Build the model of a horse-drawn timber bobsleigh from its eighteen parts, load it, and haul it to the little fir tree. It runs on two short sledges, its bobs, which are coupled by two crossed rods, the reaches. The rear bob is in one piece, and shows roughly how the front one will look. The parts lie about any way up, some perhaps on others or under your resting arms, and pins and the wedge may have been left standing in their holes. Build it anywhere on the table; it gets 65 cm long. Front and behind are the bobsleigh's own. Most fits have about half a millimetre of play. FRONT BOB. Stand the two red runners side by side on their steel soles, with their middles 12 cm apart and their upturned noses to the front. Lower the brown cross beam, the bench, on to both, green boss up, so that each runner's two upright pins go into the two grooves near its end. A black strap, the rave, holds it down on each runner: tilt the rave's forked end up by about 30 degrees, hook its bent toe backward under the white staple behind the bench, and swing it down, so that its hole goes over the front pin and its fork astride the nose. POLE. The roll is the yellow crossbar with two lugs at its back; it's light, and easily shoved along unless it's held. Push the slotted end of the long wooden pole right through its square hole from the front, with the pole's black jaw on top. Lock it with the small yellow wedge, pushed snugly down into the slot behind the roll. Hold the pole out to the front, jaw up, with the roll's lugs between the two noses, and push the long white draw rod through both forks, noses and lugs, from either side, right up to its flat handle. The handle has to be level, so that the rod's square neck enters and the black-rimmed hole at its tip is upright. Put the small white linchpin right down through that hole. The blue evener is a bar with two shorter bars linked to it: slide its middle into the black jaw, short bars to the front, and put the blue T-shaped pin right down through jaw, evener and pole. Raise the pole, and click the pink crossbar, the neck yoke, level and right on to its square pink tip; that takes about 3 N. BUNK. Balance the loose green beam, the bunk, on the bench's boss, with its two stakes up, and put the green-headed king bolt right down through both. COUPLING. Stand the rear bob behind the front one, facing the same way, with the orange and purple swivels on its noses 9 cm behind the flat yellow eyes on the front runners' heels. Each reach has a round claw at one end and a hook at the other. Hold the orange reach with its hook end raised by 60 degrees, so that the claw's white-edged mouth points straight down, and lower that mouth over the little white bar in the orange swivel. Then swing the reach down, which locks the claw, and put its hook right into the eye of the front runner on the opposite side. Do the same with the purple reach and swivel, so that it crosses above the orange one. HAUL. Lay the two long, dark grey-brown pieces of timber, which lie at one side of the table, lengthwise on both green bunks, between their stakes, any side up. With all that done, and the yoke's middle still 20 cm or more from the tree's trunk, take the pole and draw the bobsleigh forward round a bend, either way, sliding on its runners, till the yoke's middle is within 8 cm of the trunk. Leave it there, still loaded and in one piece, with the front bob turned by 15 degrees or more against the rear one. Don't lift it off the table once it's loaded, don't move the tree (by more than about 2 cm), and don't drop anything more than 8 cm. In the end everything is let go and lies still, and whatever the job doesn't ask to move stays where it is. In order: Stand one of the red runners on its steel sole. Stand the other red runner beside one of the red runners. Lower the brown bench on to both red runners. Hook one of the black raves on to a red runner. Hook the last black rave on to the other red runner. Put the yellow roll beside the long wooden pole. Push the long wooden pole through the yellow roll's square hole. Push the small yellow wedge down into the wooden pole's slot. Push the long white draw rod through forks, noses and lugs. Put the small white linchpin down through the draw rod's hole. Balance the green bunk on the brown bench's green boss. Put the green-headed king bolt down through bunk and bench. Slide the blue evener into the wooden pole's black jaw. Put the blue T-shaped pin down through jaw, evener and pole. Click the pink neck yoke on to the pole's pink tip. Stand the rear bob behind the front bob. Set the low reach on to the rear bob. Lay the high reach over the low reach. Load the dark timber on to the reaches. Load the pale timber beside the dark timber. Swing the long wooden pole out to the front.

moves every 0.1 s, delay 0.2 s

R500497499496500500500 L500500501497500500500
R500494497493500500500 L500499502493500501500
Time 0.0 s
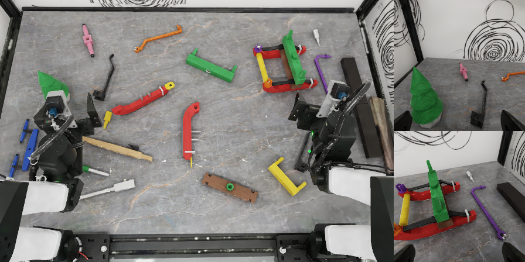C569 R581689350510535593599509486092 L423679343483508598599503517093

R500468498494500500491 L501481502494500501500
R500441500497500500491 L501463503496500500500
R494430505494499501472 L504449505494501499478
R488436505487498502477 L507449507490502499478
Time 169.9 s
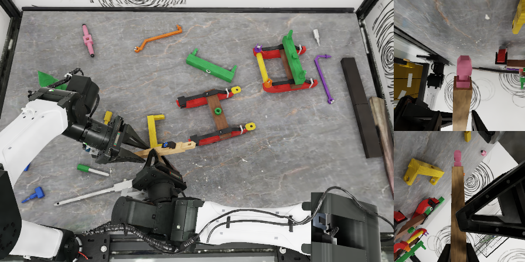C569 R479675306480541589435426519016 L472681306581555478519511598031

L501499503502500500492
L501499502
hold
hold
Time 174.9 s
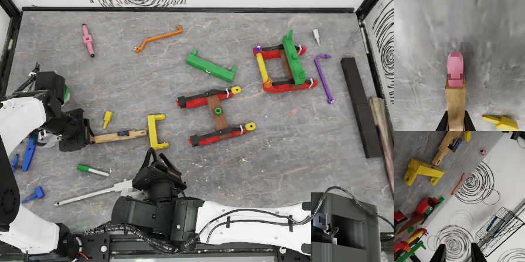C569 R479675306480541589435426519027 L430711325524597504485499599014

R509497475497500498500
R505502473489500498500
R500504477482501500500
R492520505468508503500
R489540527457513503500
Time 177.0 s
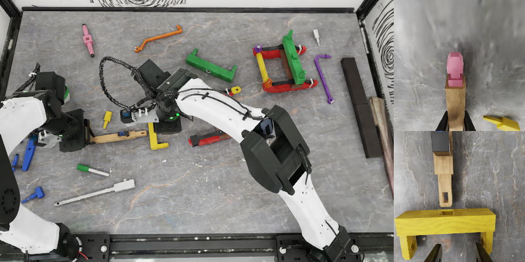C569 R478708336476597503486494599035 L430711325525597504485500599014

R499510490494500499500
R500506492496500499500
R499500495
R499497498
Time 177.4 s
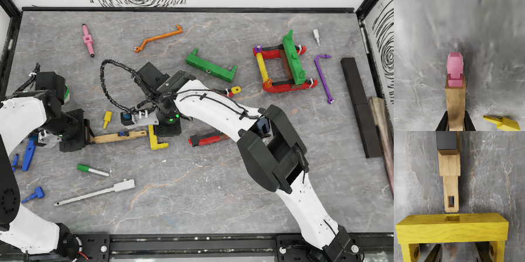C569 R478711334476597498486498599035 L430711325525597504485500599014

R500497500
R500497501
R500497502
R500497502
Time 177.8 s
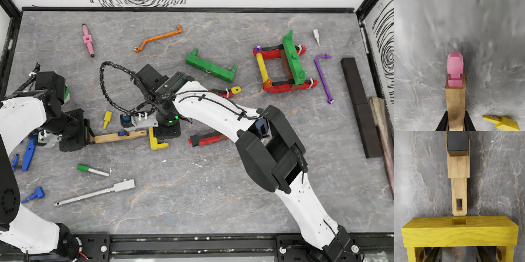C569 R478711332477597496486500599035 L430711325525597504485500599014

R499497502
R499497502
R499497502
R500497502
R500498502
R500498501
R500498501
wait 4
L502501501501500500508
L505502501
L506502501
L506503501501500501500
L505503501
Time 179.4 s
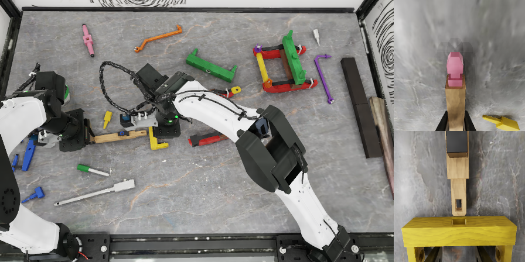C569 R478711333476597497486500599035 L431711325525597504485500599015

L503503500
L501503500
L501503500
L501503499
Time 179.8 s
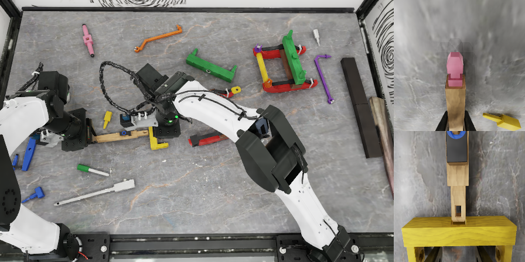C569 R478711333476597497486500599035 L432711326525597504486499599015

L500503499
L500503498
L499502498
hold
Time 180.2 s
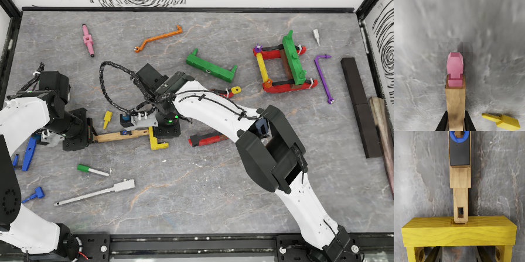C569 R478711333476597497486500599035 L432711326525597505485499599015

hold
hold
hold
L502500500
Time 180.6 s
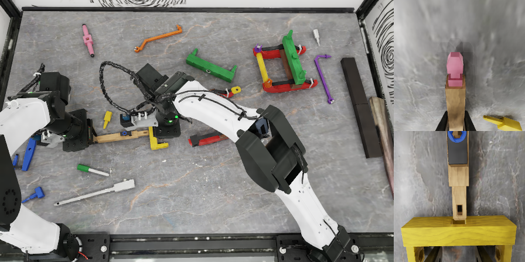C569 R478711333476597497486500599035 L432711326524597505485499599015

L504500500
L506500500500500499500
L506500501
L507500501
L509500501
L509500501
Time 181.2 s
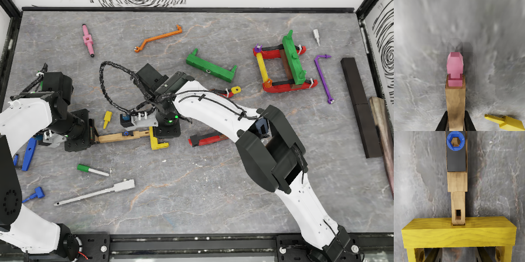C569 R478711333476597497486500599035 L433711326524597505485499599015

L510500502
L510500502
L509500502
L509500502
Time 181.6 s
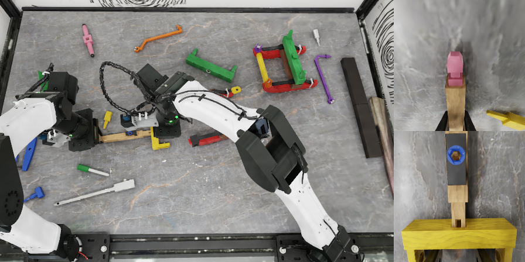C569 R478711332477597497486500599035 L436711326524597505486499599015

L509500502
L509500502
L508500503
L509500503
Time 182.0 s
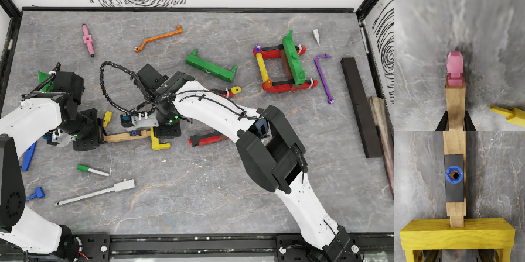C569 R478711332477597497486500599035 L439711326524597505486499599015

L508500503
L506500503
L503500503
L502499503
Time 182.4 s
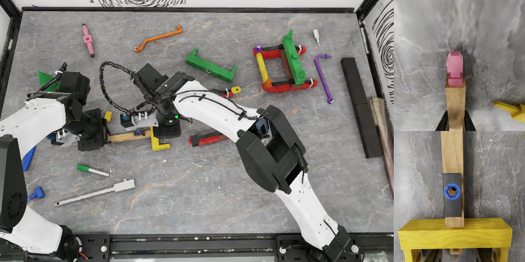C569 R478711333477597497486500599035 L441712326524597505486499599015

L502499503
L502499503
L502499503
L502499504
L502499504
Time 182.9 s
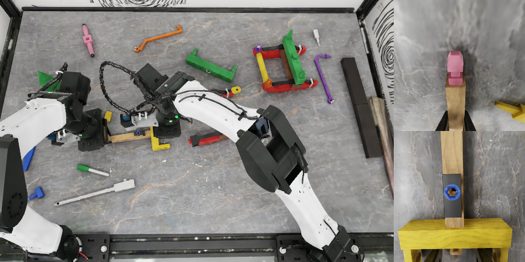C569 R478711333477597497486500599035 L441712326524597504485499599015

L502498503
L502498502
L502498502
L501498502500501499514
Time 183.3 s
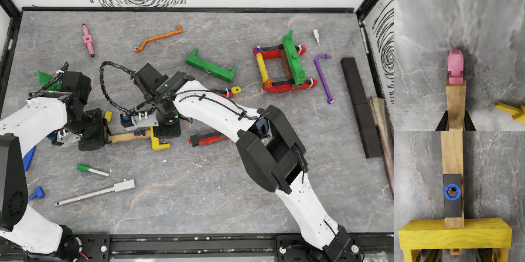C569 R478711333477597497486500599035 L441712326524597504485500599015

L501499502500500499512
L501499501500500499507
L499501498
R502501499 L498501497
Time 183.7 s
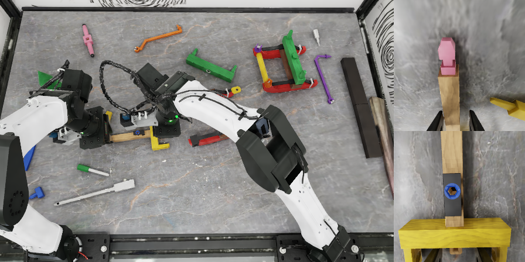C569 R478711333476597497486499599035 L442711327525597505485499599027

R502501499 L498501497
R502501499 L498501497
R501501499 L498501497
R507490499 L494491491498502501500
R512479499498501498500 L490482486496503502500
R521465504499504499500 L487471491498511503500
R528455509499506500500 L486461501503519504500
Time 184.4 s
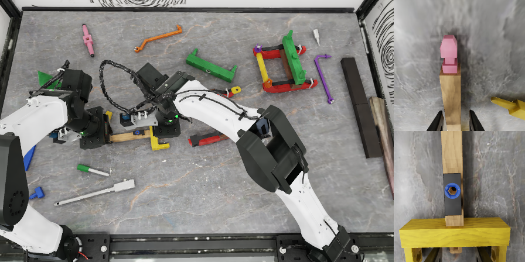C569 R478709333476597497486499599035 L442711326525597503485500599027

R548450517499513502500 L490465512507533506500
R564450523498519503500 L493474513507544508500
R577455519498523503500 L495483513505552510500
R581461513497525502500 L495491512503556510500
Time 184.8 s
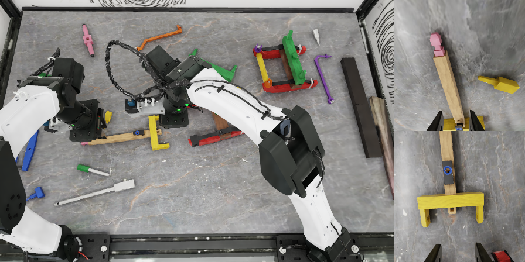C569 R485693336472596501493497600035 L440702329523597502503497600027

R581468503496525503500 L496494511502559510506
R579471498496525504500 L495494510502559509506
R581475490496526505500 L496493511502560509506
R581476485496527505500 L496493512501560508500
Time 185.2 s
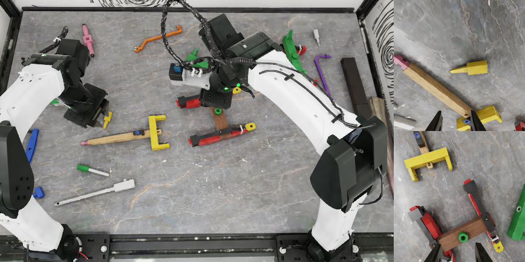C569 R511676342467594511519495598035 L440698336516599498552493585031

R579480475497529506500 L496494512500560508500
R577484469497530507500 L495494512499560507500
R574492460498531507500 L496496511498559507500
R570496456498532508500 L496496511498558506500
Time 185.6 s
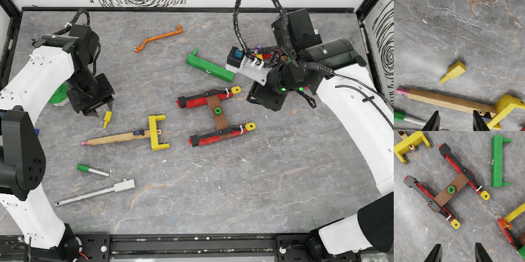C569 R538663337466591524547495588035 L440696342509599494589495545035

R559505455498530507500 L497499511498550506500
R549510458498527507500 L498502511499544505500
R534515467497521506500 L496511505499530504500
R524517475497517505500 L495519498498519504500
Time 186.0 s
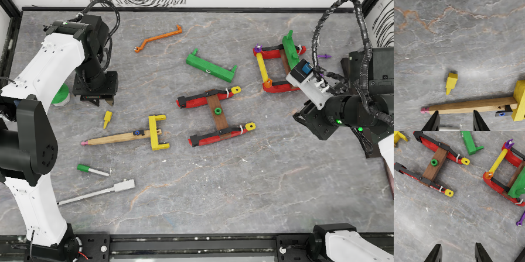C569 R561658323469586540574495567035 L441696347502600492600498496035

R512516488496510504500 L494515497499510503500
R506515496495506503500 L495512498499506503500
R502513502494503502500 L496506502501505503500
R502514503494502502500 L496504503501504503500
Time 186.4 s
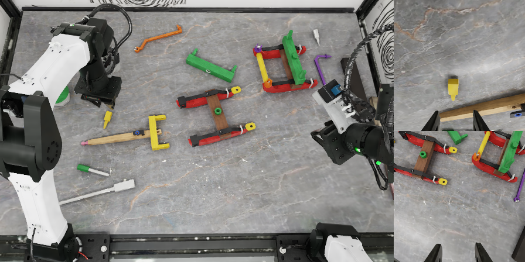C569 R568659314473584548584496555035 L441700347499599489598498479035

R502514503494502502500 L496504502501503503500
R502514503494502502500 L497503501501503502500
R502511502495502501500 L497503500
R502506502 L498502500
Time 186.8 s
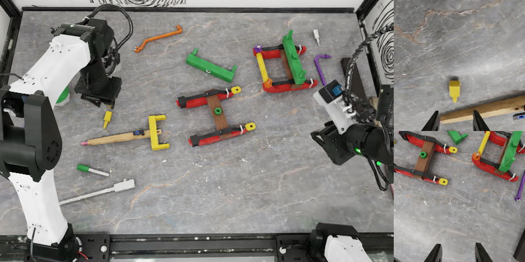C569 R568659314473584547584498554035 L440700347498599490597499477035

R501502501
hold
hold
hold
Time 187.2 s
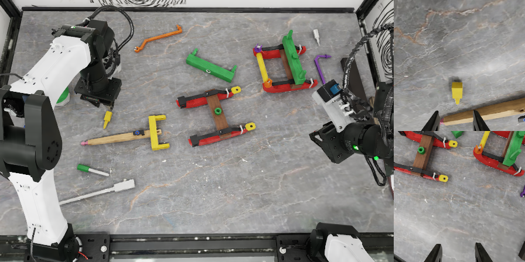C569 R568662314472586543585501553035 L440701347497599490597501475035

L501508500
L501517501501499500500
L501525499
L500527498
L499524499500499500500
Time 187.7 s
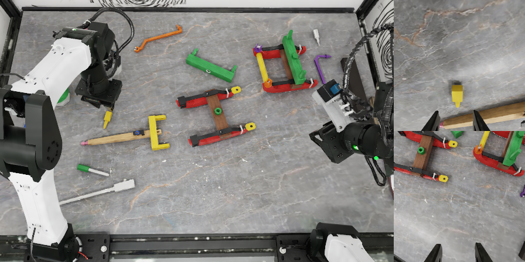C569 R568662314472586543585501553035 L440703347497599490597501475035

L498519501
L499511503
L499506502
L499502502501498500495
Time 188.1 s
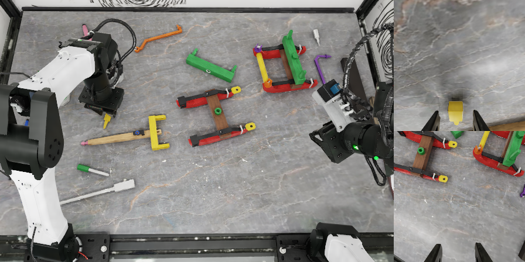C569 R568662314472586543585501553035 L440711345496599489597501475035

L499502501500498500495
L498502500
L498501499
hold
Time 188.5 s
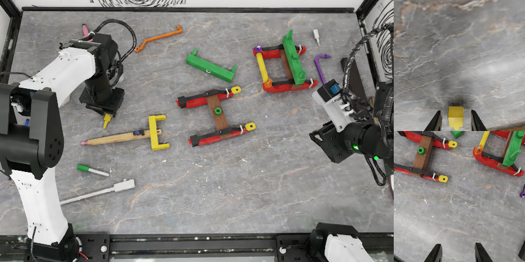C569 R568662314472586544585501553035 L440711346497599490597501475030

hold
L500501499500499500494
L500501499500499500494
hold
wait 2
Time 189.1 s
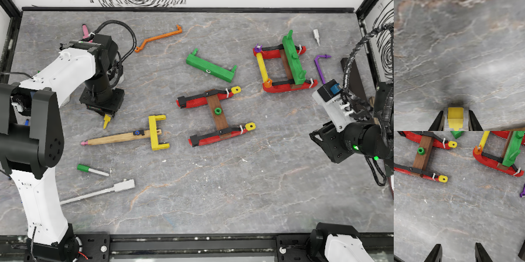C569 R568662314472586544585501553035 L440712346496599490597501475025

hold
L500499501500500500484
L500499500500500500484
L500499500500500500492
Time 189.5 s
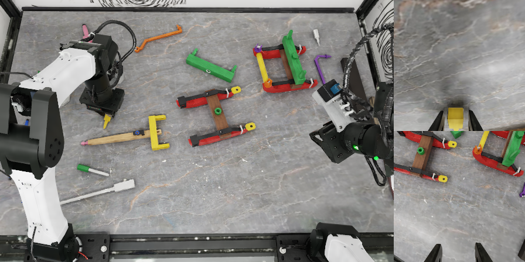C569 R569662314473586544585500552035 L440712346497599490597501475021

L500499501500500500495
L500499500500500500495
L500499500500500500495
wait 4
R487500510498500508500 L497488503501499502490
R473499519496499517500 L495476506503498504490
R452504533489498528500 L507464516516500510490
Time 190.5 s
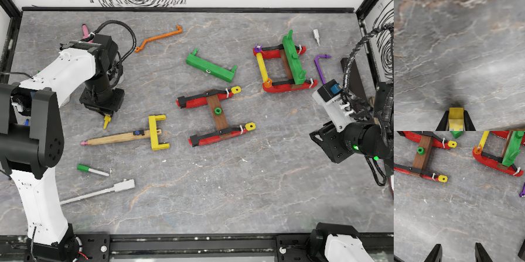C569 R568662315473586544585501552035 L440712346496599490597501476014

R435506542484497536500 L521454524528503516490
R421509545478497541500 L539445527541504518490
R414510543475498544500 L550440531551503516490
R411510533471498543500 L552445529557498510490
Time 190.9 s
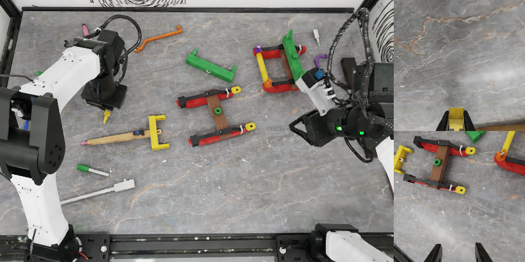C569 R556668323454584529581527551035 L443705348486599502596514474014

R411513527466497542500 L552450530561494505490
R420515516466497536500 L552461521562491497490
R429515509467496531500 L553466514563490490490
R447508502474497524500 L545473500559489483490
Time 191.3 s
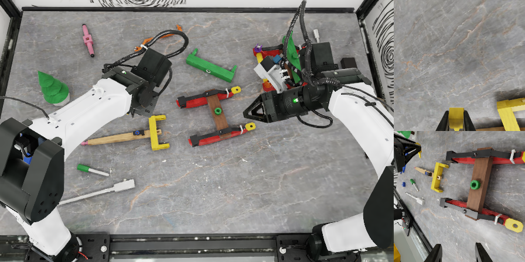C569 R531679333426567502564569535035 L462695349476585546590537479014

R459501502480497519500 L538474493556488477490
R475493501488498514500 L525471486551488473490
R485489502493499511500 L517468482548488470490
R491489501496499508500 L511474476539492470490
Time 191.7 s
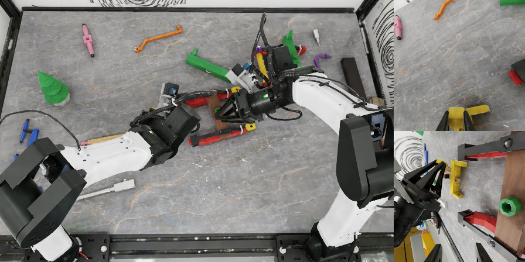C569 R516688333416551485549586516035 L474699342478558578592539497014

R493490500497499507500 L506480472531494472490
R494492500497499506500 L503491482521496478490
R494492500497499505500 L501502492514497485490
R495494500497499504500 L502502500509497490490
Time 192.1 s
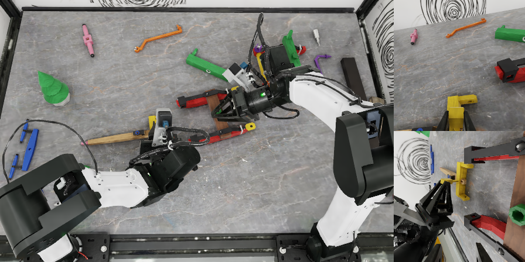C569 R514686334413547484546588513035 L476697332483533593597520511014

R497497499498499503500 L502501501505499493490
R499500497 L500499500503500496490
R500501497 L501496500503500496490
R500501498 L501496500502500497490
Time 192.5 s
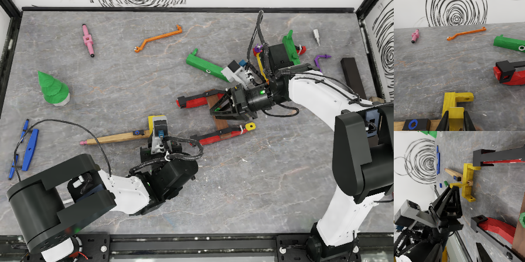C569 R513684335411543483542590513035 L476699331483527595598511515014

R500502498 L501496501502500497490
R500502499 L501497501502500497490
L501497501
L501497501
